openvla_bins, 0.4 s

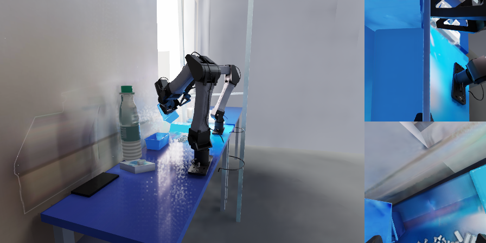R -38 -126 1352, -59 79 18, 58 26 77, 92. L -47 -74 1204, 23 19 95, 82 -56 -9, 3. Camera 350, 0 -98 -19

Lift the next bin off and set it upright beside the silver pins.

137 149 155 143 120 110 255 127 138 136 116 134 154 0
